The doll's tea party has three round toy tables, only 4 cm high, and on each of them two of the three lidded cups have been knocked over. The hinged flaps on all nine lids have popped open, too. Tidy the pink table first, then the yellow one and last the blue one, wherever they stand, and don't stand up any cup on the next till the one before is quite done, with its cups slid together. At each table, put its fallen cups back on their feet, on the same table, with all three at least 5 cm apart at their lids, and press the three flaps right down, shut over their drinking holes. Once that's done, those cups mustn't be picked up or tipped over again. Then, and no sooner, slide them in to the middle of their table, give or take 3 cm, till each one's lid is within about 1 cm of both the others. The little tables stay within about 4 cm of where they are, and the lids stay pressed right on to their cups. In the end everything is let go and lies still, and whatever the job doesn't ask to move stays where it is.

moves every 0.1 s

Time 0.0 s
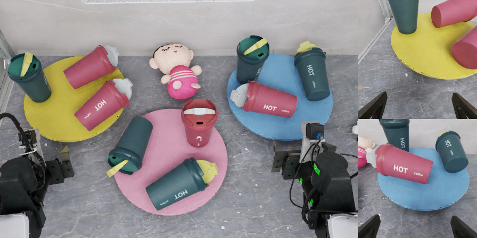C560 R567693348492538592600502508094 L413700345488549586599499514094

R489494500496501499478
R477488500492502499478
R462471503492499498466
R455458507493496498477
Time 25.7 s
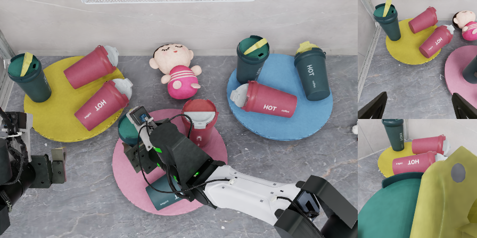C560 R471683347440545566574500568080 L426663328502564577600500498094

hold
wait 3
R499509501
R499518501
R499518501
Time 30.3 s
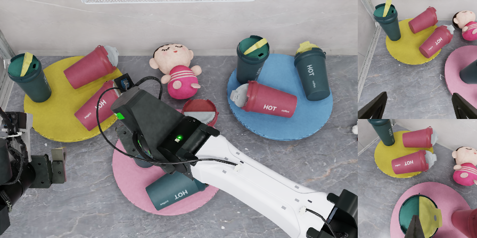C560 R473661343461569561585501553000 L426663328502564577600500498094

R500498500
hold
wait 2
R502503503501499501500
R505504506503499503500
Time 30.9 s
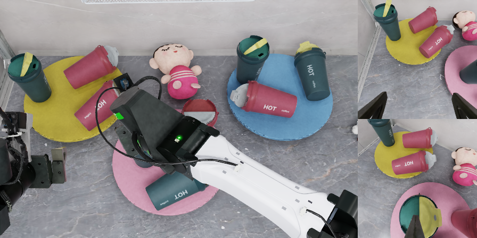C560 R472661343461568562585501553000 L426663328502564577600500498094

R508506508503498503500
R512504507503497504500
R513495510504498505500
R514490512505498506500
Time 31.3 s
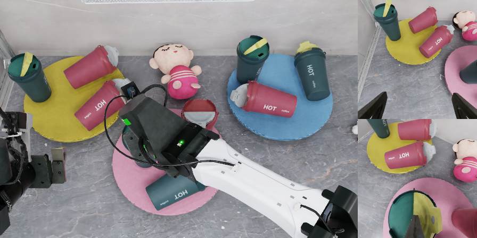C560 R476669344462570561585500553000 L426663328502564577600500498094

R512491510506498506500
R510496507505498506500
R508501502504498504500
R507503500503498503500
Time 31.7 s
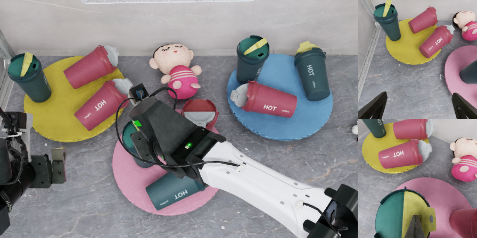C560 R478673346461568562585500553000 L426663328502564577600500498094

R505499498503498503500
R506501497501498502500
R509506494499498499500
R512510491496497496500
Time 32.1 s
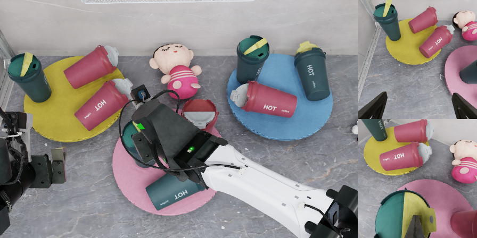C560 R478673346460566564585501553000 L426663328502564577600500498094

R510496494495499497500
R507481498493501498500
R507478496489506502500
R505478497486511508500
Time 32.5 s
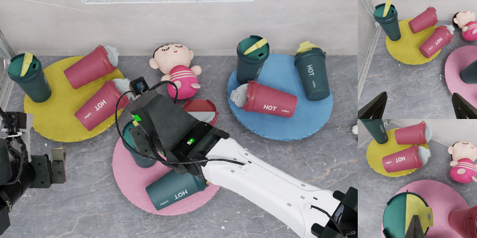C560 R478665346460568562586504550000 L426663328502564577600500498094

R510494491482515509500
R513507487478518509500
R513509485477520509514
R512507484478521509513
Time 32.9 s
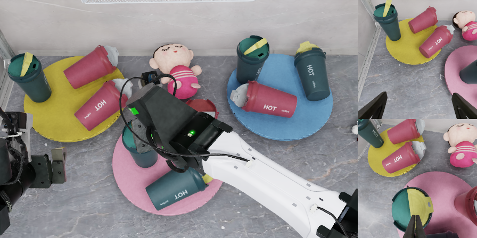C560 R480664343464574557592520533008 L426663328502564577600500498094

R512503482479522509532
R513503481480522509522
R514504481481523508534
R514506480482524507523
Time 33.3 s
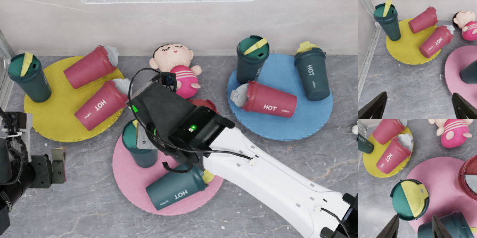C560 R484664339470580552595531507050 L426663328502564577600500498094

R513504479483524507534
R513504479484525507523
R517504478485526507527
R520504477485526506515
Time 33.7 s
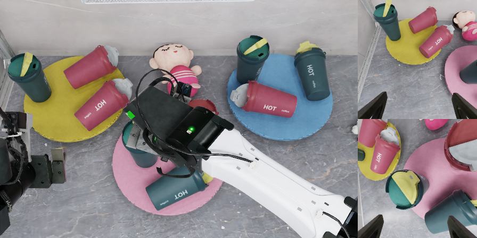C560 R486665334475585546590538479089 L426663328502564577600500498094

R522505476486527506508
R524505475486527506500
R523507474487527506500
R523507474487527506500
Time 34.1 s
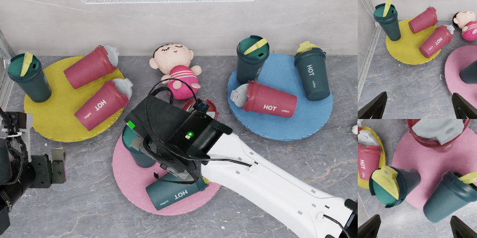C560 R490669328481590540579538452093 L426663328502564577600500498094

R521511474487527507500
R520514475486527506500
R519520476487525505500
R517521479488523504500
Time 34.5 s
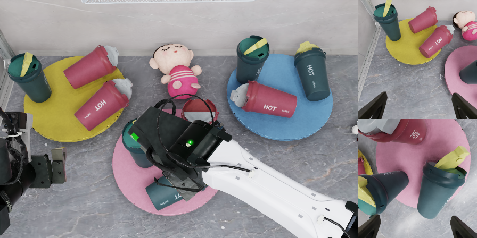C560 R494675323487593534562534430093 L426663328502564577600500498094

R514517482491517503500
R510507487494513504500
R508502490496510504500
R508503493496507502500
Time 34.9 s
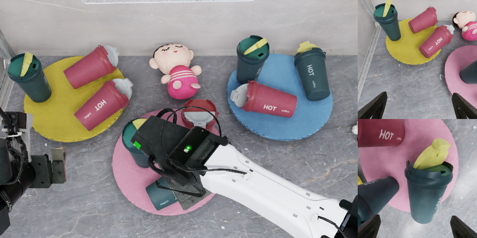C560 R496680320490595530551531420093 L426663328502564577600500498094

R508506494497505501500
R508508495497503500500
R509510496496502499500
R509510497496501498500
